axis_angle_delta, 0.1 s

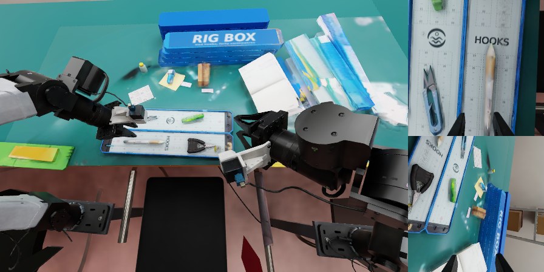R 223 -56 208, 58 63 -52, 49 24 84, 39. L 256 255 72, 7 -40 -91, -99 -10 -3, 30. Camera 55 1 551, 38 6 -92, 8 -100 -3

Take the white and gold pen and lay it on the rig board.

right gripper: 4.0
left position: -1.2 -0.3 5.1; rotation: -0.36 0.89 -0.27 2.0
